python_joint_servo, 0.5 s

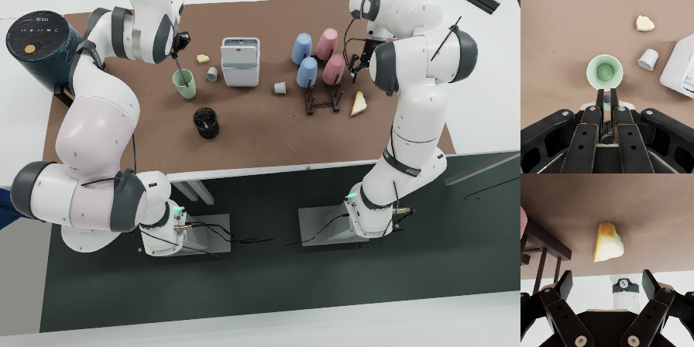R joints 22 23 -31 -109 14 83 -2, 411 -421 78, -69 16 -71, -23 -97 0, 87. L joints 8 -29 -30 -133 -6 122 -32, 457 262 272, 26 8 -96, 31 -95 0, 9. Camera -221 28 1098, 29 -2 -96, -8 -100 -1
right.servo_j([0.380, 0.409, -0.546, -1.896, 0.236, 1.453, -0.036])
right.gripper.move(0.087)
left.servo_j([0.148, -0.508, -0.523, -2.328, -0.112, 2.128, -0.557])
left.gripper.move(0.009)

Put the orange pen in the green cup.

right.gripper.move(0.088)
left.servo_j([0.210, -0.375, -0.554, -2.374, -0.009, 2.376, -0.581])
left.gripper.move(0.000)
